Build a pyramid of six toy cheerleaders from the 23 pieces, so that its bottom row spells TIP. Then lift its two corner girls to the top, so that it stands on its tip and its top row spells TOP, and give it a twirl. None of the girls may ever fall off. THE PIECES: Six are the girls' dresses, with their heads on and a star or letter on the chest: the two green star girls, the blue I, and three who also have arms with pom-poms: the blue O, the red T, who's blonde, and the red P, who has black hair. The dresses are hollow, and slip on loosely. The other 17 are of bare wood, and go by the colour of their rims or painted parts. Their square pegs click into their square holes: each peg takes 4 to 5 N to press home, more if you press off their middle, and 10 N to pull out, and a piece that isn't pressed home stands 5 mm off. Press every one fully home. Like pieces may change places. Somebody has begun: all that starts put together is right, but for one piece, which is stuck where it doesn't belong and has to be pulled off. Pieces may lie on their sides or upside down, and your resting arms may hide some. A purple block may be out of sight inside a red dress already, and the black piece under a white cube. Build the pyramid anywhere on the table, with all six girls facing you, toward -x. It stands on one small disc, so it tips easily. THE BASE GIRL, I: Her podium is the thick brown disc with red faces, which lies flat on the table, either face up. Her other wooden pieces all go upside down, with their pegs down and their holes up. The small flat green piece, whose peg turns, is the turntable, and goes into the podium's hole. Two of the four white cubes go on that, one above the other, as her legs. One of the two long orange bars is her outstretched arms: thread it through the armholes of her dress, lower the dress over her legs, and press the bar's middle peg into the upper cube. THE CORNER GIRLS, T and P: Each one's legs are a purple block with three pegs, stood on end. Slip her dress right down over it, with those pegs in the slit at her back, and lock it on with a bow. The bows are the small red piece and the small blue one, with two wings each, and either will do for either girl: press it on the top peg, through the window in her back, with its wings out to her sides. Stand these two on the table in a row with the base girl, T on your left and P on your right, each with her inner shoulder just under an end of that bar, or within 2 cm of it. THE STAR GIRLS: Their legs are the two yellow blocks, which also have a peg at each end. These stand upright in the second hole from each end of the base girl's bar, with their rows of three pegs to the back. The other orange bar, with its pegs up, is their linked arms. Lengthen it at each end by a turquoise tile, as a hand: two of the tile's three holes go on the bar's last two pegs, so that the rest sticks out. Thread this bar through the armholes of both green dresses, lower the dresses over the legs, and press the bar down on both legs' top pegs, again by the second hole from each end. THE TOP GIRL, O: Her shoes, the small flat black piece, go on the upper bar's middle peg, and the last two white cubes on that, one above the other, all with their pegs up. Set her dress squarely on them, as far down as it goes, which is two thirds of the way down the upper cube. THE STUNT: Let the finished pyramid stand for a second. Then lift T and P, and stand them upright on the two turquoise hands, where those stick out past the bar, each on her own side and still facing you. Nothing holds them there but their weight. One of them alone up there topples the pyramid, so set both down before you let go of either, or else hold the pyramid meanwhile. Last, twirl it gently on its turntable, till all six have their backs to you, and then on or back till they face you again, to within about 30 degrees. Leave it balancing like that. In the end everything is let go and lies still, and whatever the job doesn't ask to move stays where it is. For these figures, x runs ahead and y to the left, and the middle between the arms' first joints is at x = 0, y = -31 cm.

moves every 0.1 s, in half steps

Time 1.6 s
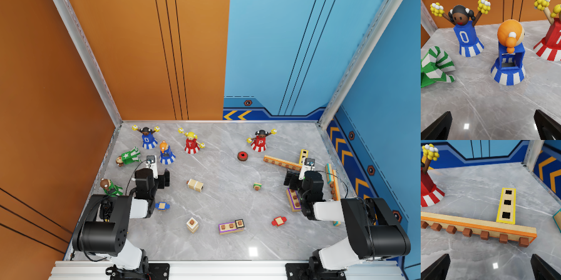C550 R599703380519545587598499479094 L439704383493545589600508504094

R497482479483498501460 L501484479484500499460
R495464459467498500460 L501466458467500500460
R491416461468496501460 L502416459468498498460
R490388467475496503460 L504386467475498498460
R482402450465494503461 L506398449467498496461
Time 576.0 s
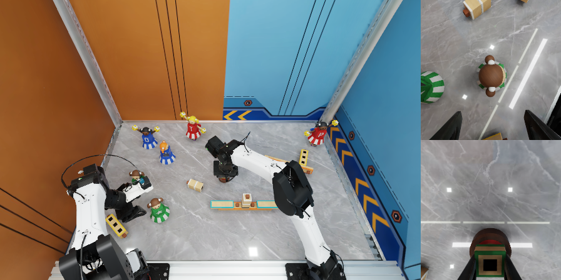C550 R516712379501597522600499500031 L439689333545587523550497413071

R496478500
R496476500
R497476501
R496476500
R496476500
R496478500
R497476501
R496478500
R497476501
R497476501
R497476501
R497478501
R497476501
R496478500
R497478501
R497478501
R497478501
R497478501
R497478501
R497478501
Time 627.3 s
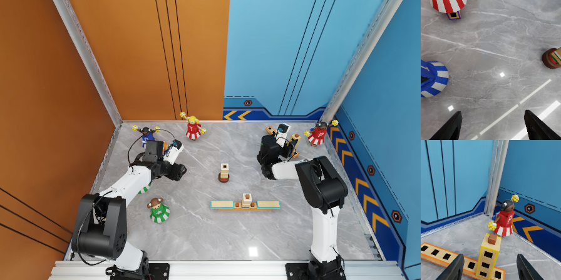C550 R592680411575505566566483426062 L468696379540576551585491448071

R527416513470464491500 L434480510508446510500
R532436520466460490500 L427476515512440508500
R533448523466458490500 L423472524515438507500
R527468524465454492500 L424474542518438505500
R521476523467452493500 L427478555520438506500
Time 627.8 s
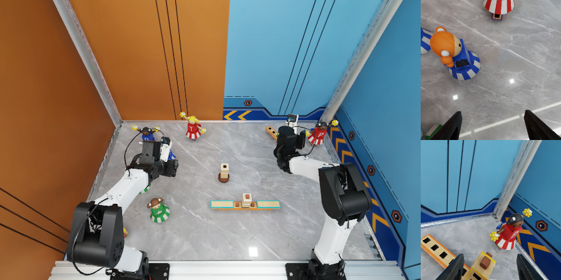C550 R598674417556520580581468451062 L456693383517576563598496479071

R515472517472452496500 L434490574520442506500
R512462510475454498500 L440502587517448504500
R506452506486464500500 L454500580517460504500
R504446500487462501500 L469490552515476502500
R506448494486458503500 L486482526512490503500
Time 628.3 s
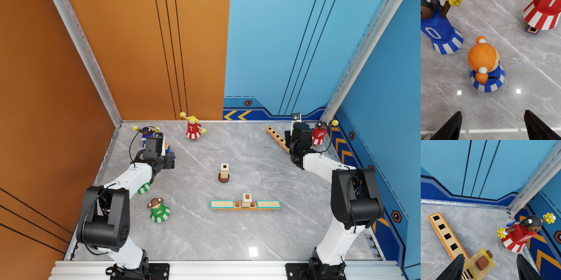C550 R601678418538536585590463476062 L449697392501574567600498500071

R511448483484454506500 L491480518511496502500
R512444477486452508500 L492480516510496504500
R503442466486450510500 L492482516510496504500
R493442460487446513500 L494482517510496504500
R489438450489446517500 L492482516508496503500
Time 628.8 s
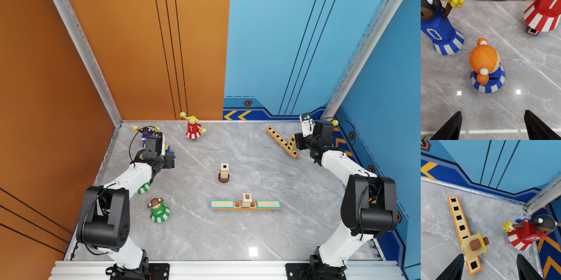C550 R605678413508554584596472508062 L449697392501574567600498501071

R486432444493446519500 L492482516508496503500
R484428443500446522500 L493484515508496503500
R483424444506448520500 L492488512508496503500
R487442461513450520500 L492490512507496504500
R493458477519454519500 L492490512507496504500
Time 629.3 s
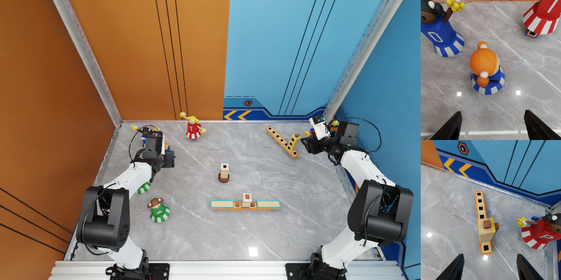C550 R605674405477557579593490534062 L449696393501573568600498501071

R499490497521462516500 L492490512507496504500
R503522514519470512500 L492490512508496503500
R503534521516476508500 L492490512508496503500
R504538517513482506500 L494490510506496502500
R507526512513488501500 L494492510505496503500
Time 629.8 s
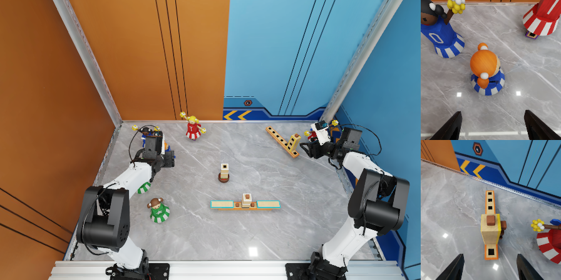C550 R606683406461552576589500546062 L449696393501573568600498501071

R510516511514492500500 L495492508505496503500
R509506508514494497500 L494492510505496503500
R507504507511496498500 L495492508505498503500
R506502506509496496500 L495492508505498503500
R505504503508498495500 L495492508505498503500
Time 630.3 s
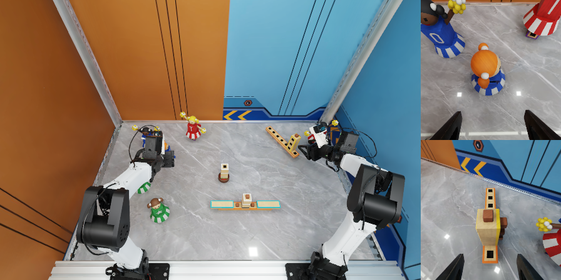C550 R606690408458550576588502548062 L449696393501573568600498501071

R503506502505498496500 L495492508505498503500
R504504500505498496500 L495492508505498503500
R503502502505498496500 L495492508506498502500
R503502502505500496500 L495492508
R503500502505500496500 L496492507
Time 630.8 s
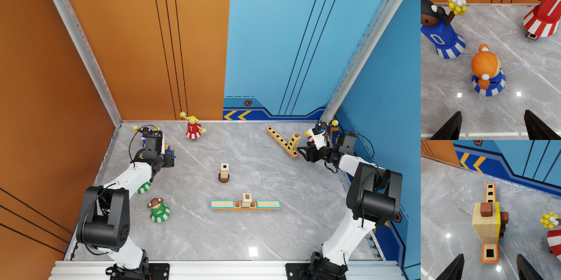C550 R606693408457551575588503548062 L449695394500573569600498501071

R506496502506500494500 L496494507
R506492502506500494500 L496494507
R506490502506500494500 L496496507
R506488499506500494500 L494496506
R507488500506500494500 L494496506
R504488500506500494500 L495496504
R506488502506500494500 L495496504
R507488500506500494500 L495496504
R506488502506500494500 L495496504
R504488500506500494500 L495496504
R507488500506500494500 L495496504
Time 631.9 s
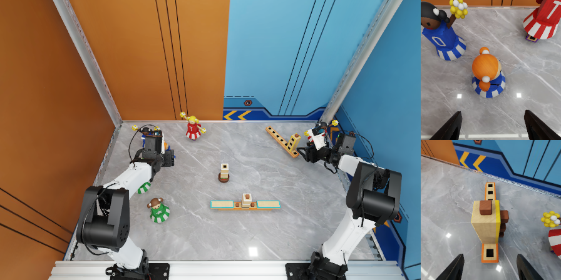C550 R607694408457551575588503548062 L449695394500572570600498502071

R506488499506500494500 L496498502
R506488502506500494500
R506488502506500494500
R507488500506500494500
R506488502506500494500
R507488500506500494500
R506488502506500494500
R504488500506500494500
R506488502506500494500
R506488502506500494500
R507488500506500494500
R507488500506500494500
R504488500506500494500
R504488500506500494500
R506488502506500494500
R506488502506500494500
R506488502506500494500
R506488502506500494500
R506488502506500494500
R507488500506500494500
R506488499506500494500
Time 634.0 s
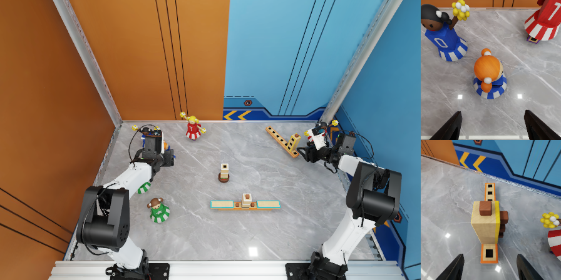C550 R607694409458551575588502548062 L448695395499571570600499502071

R504490498505500496500
R503490499
R504488500
R504488500
R504488500
R503488499
R503488499
R503488499
R503488499
R503488499
R500488500
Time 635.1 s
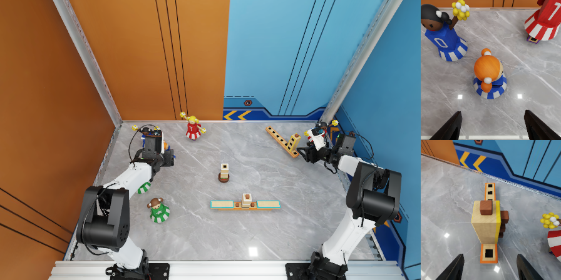C550 R607694408458551575587501549062 L448695395499571570600499502071

R500490500
R500490500
R503490499
R503490499
R501490498
R500490500
R500490500
R500488500
R502488501
R499492513504502498513
R496496526504504498513
R494500536504504498507
R488506542
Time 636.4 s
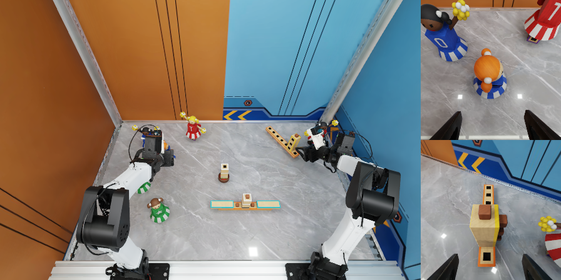C550 R606694410459550576588498548074 L448695395499571570600499502071

R484516547
R485522545
R491518537
R493514533
R495510530
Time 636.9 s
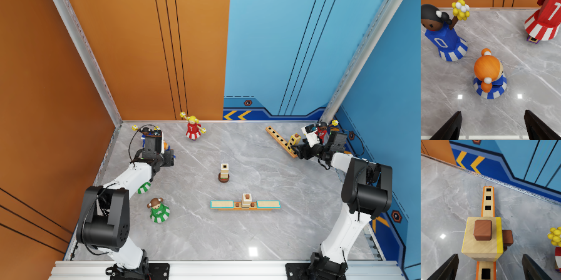C550 R603697416459550576588498548074 L448695395499571570600499502071

R492510531
R492514528
R491512525
R492512523
R492512523499500502500
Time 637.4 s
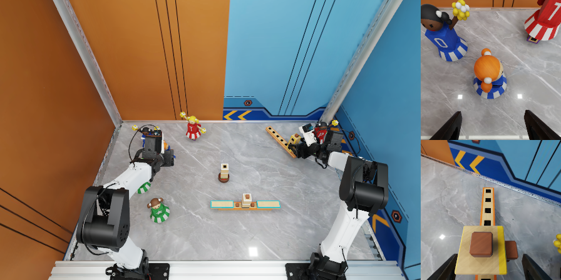C550 R602699418459550576588498548074 L448695395499571570600499502071

R493510522
R495508518
R497508512
R497506512
R497506512
R497506512
R497506512
R497506512
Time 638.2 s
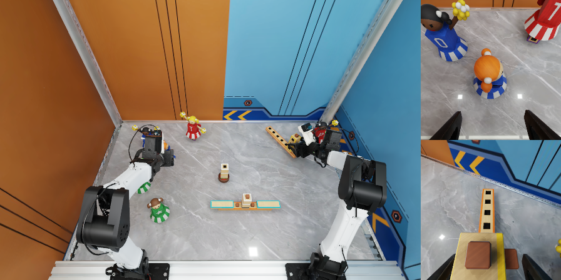C550 R601699420459550576587498549074 L448695395499571570600499502071

R497506508
R500506504
hold
hold
hold
hold
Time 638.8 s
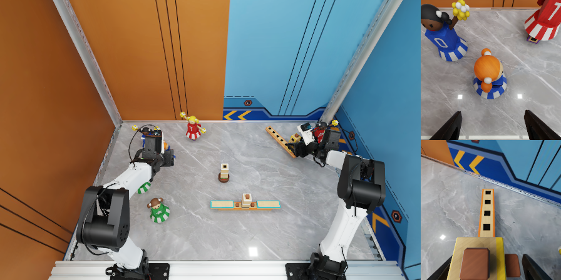C550 R601700420459550576588499548074 L448695395499571570600499502071

R502500501500502500460
R502500501500502500460
R502500501502500501460
R500500500500500500460
R500500500500500500460
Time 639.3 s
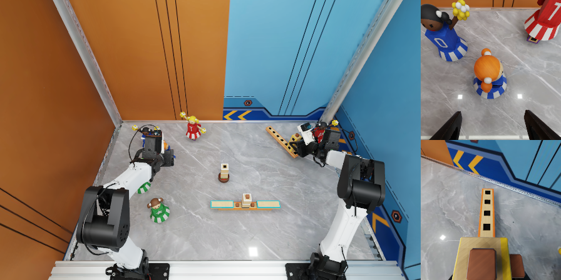C550 R601700421459550576588499548043 L448695395499571570600499502071

R500500500500500500460
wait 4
L500508514502498501500
L498514529
L497524538
L495530544
L496520547506498502500
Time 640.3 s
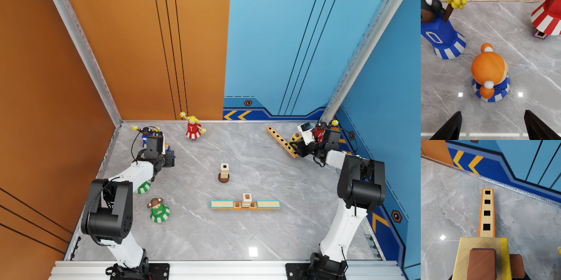C550 R601700421459550576588499548043 L447701397499573568600499503071

L498512551509498501500
L501508550509500501500
L499508549507500500500
L500502540506500502500
L499502535
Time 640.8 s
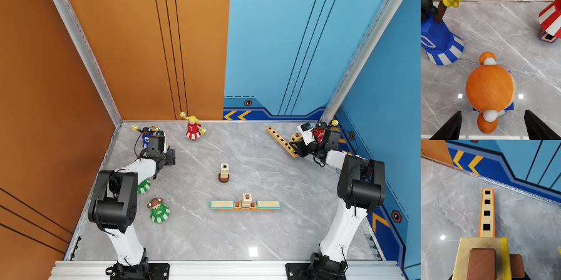C550 R601700421459550576588499548043 L447705403498572569600499503071

L501502532
L501504532
L500506531
L498508529
L499508528502500501500
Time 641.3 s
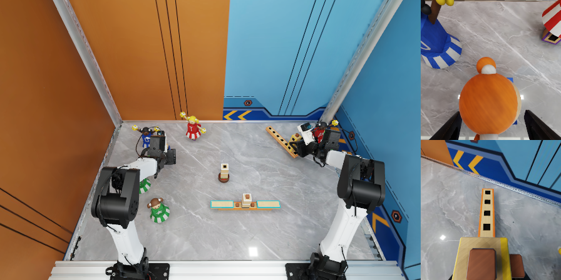C550 R601700421459550576588499548043 L447707405498572569600500503071

L498504525
L500500522
L501498517
L502498515
L502498515
L502498515
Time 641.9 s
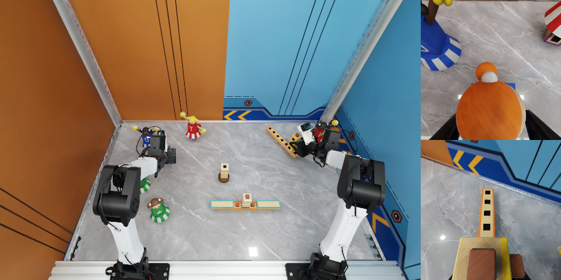C550 R601700421459550576588499548043 L447708407498572569600500504071

L501498513
L499498509
L500498504
hold
hold
hold
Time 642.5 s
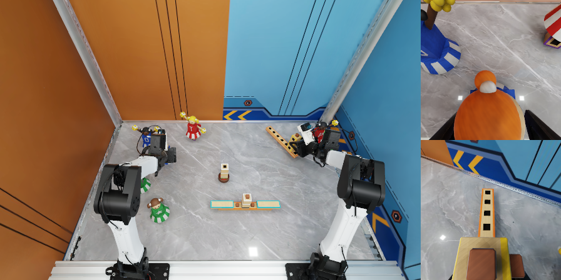C550 R601700421459550576588499548043 L447708408498572570600500503071

L499500502500500500460
L500500500500500500460
L500500500500500500460
L500500500500500500460
L500500500500500500461
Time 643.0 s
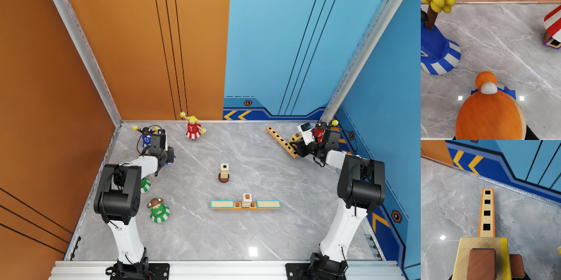C550 R601700421459550576588499548043 L447708408498572570600500503040

L500500500500500500461
R499488494497500501490 L500490493496500500490
R496476491493500503490 L501480487491502499490
R493460488493498503490 L506466480489508502490
R489446488496496502490 L510452478489514502490
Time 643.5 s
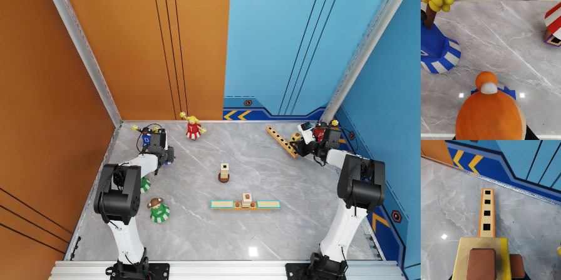C550 R601699421459552575588501548043 L447707407498575567600501502040

R470438481501488498490 L519438467488530507490
R448430474505482496490 L526426462489542510490
R425422469509474494490 L530428457492548509490
R413418466512468493490 L531436456492550509490
R424424466512470493490 L527454458491544506490
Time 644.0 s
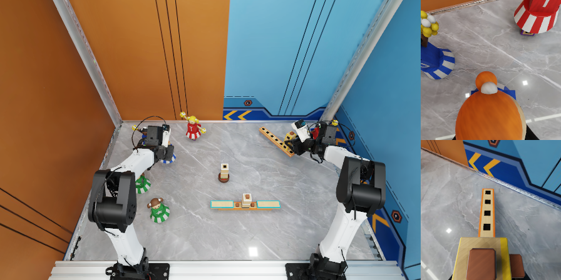C550 R591693417453554570583499556043 L450698403507578562598507480040

R424430459512470496490 L527462458491542506490
R423434453511468498490 L529464459493540503490
R417432447511466498490 L527460458495540504490
R412432441511464498490 L529456459499542502490
R413434435511464498490 L529456459499542502490
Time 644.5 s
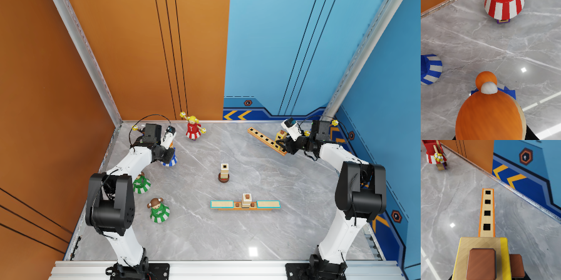C550 R578687412445554564573494568043 L454696398515582555591510460040

R415438432510464499490 L527458458500542500490
R418440428510464499490 L528458456498542499490
R419442427509464501490 L530458453499542497490
R421444423509466501490 L531456451499542497490
R423444420509464501490 L532456449502544497490
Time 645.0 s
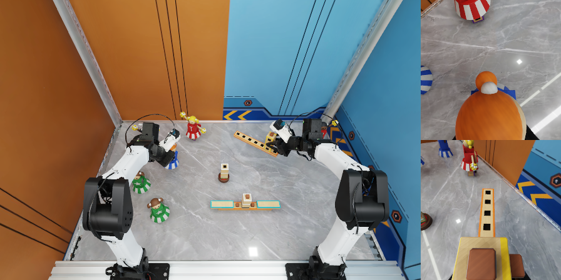C550 R563679403436553555559489580043 L457693392525584548579511440040

R426444415509464501490 L531456448502544497490
R429444414509464501490 L532456447502544494490
R431446411509464501490 L532454447503542492490
R433448408509464501490 L534452443503544492490
R437452405508464503490 L532452442504542490490
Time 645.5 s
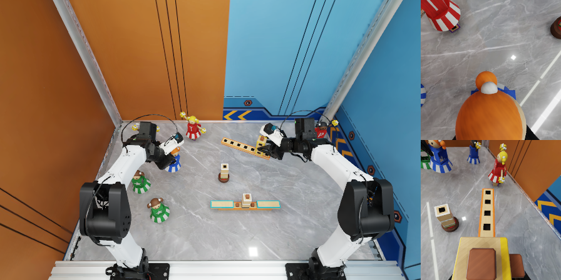C550 R549671390427553544541483590043 L461689385536584541561512422040

R439454402508464503490 L533450441504544490490
R443454400508464505490 L534450439505544489490
R444454398508464505490 L534452439505542489490
R448454396508464505490 L535450437506542487490
R452454393508462505490 L535448434507542485490
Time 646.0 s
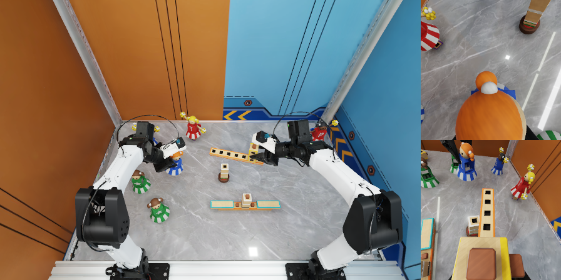C550 R538665376421552532524478595043 L464684378546582533541513410040

R455458393507464504490 L534446436508542484490
R457458389507464504490 L535444434509542482490
R458458388507464507490 L535444434509544482490
R465460392507466507490 L536446435509542482490
R478468422505476508490 L539446432513544480490
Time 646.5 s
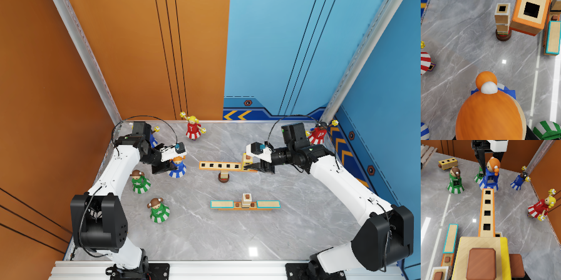C550 R529659360416550520506472596043 L468679371556579526520518404040

R490476453502486508490 L539448428517546477490
R498486470500492507490 L533454438513536480490
R500490474498494506490 L533468438510530480490
R500488474498494506490 L534484439506526480490
R500486474500492507490 L530490446500520481490
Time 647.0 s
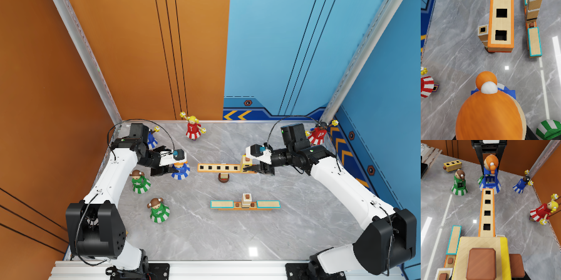C550 R529658359415550519504471596043 L471674365564573523503527404040

R500486474500494507490 L532490457498512485490
R500486474500494507490 L536486466495506485490
R499486476498494506490 L539488468494502487490
R499484476500494507490 L535488470492502486490
R499484476500492507490 L532488468491502487490
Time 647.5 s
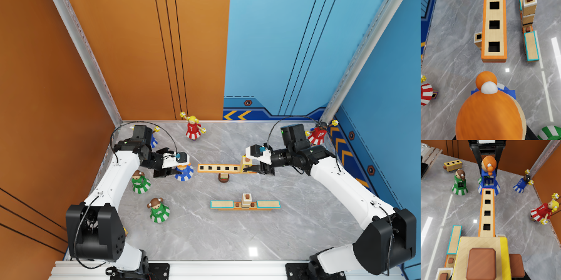C550 R529658359415550518504472596043 L475674364566572523501529404040

R499484476500492507490 L530490467490502489490
R499484476500492507490 L533492464490504489490
R499484476500494507490 L528492463490504489490
R499484476500494507490 L520492465492502490490
R500486478501494506490 L515490469492500490490
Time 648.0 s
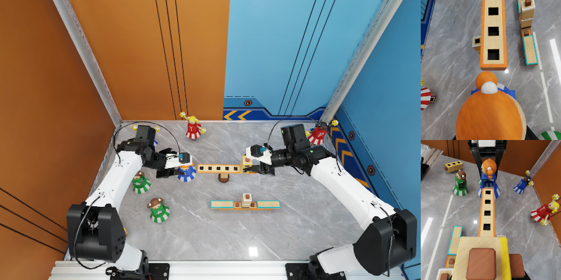C550 R529658358415550518504472596043 L477675363567571521500528404040

R500486478501494506490 L515490469492500490490
R500488481500494504490 L514492471492502490490
R500488481500494504490 L515492469492502490490
R500488481500496504490 L513492468491502492490
R500488481500496504490 L513492468491502492490
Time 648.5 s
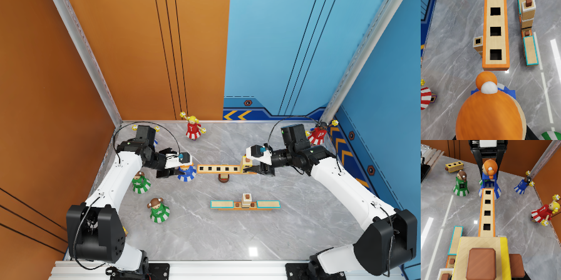C550 R529658358415549517503472596043 L477674363567571522501529404040

R500486481501496506490 L513492468491502492490
R499486483501496506490 L513492468491502492490
R500488481501496506490 L513492468491502492490
R500488481501496506490 L512494470491502492490
R499488483501496506490 L510496478493502493490
R501486484501496506490 L508498488494502494490
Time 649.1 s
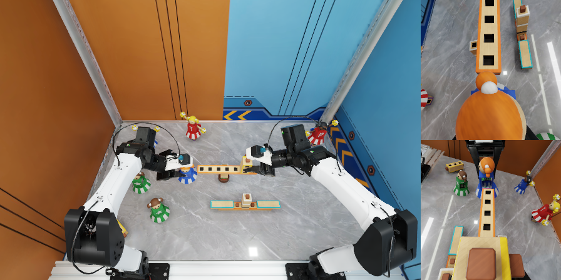C550 R529658358415550517503472596043 L478673360568570520501527404040

R501486484501496506490 L505500492496500495490
R499486483501496506490 L504500493
R499486483501496506490 L504500493
R499486483501496506490 L505498496
R501486484501496506490 L505498496
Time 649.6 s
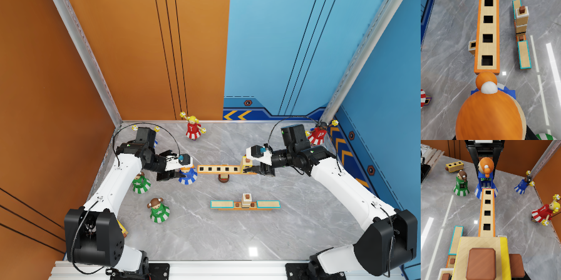C550 R529658358415550517503472596043 L478674360568570520501526403040

R501486484501496506490 L505498496
R500488486502496504490 L505498496
R500492488 L505496496
R499494490 L505496496
R499494490 L504498498
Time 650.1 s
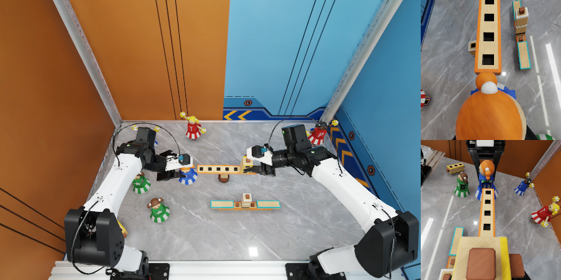C550 R529657357414549517503472596043 L478674360569570519501525403040

R499494490 L504498498
R499494490 L502498497
R499494490 L502498497
R499494490 L502498497
R501496491 L502498497
R502498494
hold
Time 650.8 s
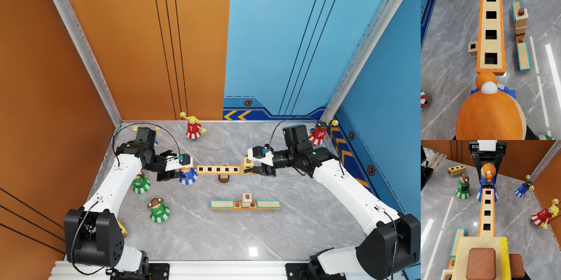C550 R529656356413547517502471596043 L479673359569570519501525403040

hold
hold
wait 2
L505500503
L508500505
L513500506
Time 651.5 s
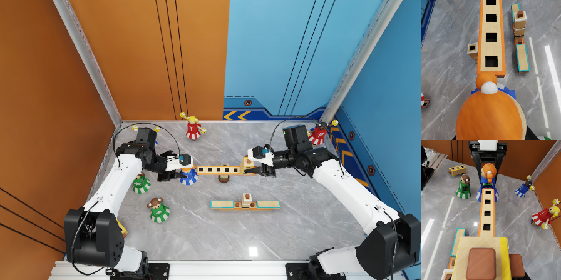C550 R529656355413547516502471596043 L480673359570569518501525403040

L515498510501500503490
L514498511
L513498513
L511498516505498503490
L510498518505496503490
